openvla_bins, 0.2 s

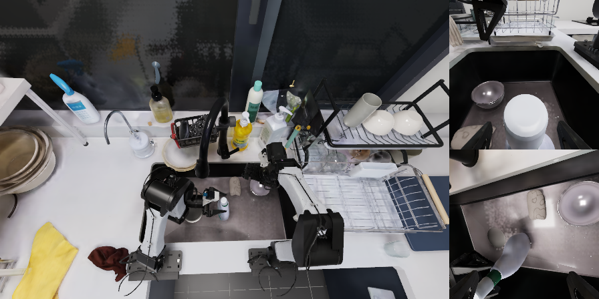R 124 125 850, -38 27 88, 90 34 28, 94. L -4 237 863, 97 11 20, 1 87 -49, 71. Camera 1079, 4 -50 -87

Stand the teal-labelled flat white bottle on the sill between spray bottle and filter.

127 129 128 128 128 127 255 128 128 128 128 128 128 189
